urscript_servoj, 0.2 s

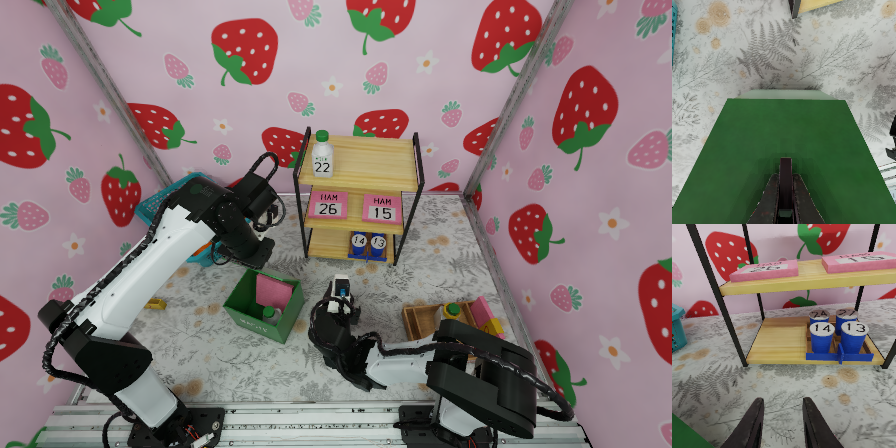R joints 64 92 29 42 63 24, 281 -63 136, 99 0 -16, -1 -99 -10, 27. L joints -34 102 113 -92 -3 -13, 289 118 239, 16 -5 -99, -36 -93 -1, 9. Camera -52 -59 791, 63 0 -77, -1 -100 0
servoj([1.1229, 1.6072, 0.5127, 0.7336, 1.0982, 0.4200]) # right
rq_move(179) # right
servoj([-0.5977, 1.7854, 1.9755, -1.5987, -0.0477, -0.2216]) # left
rq_move(231) # left

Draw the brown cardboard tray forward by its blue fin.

servoj([1.0400, 1.6579, 0.4794, 0.7939, 1.0233, 0.3926]) # right
rq_move(181) # right
rq_move(248) # left
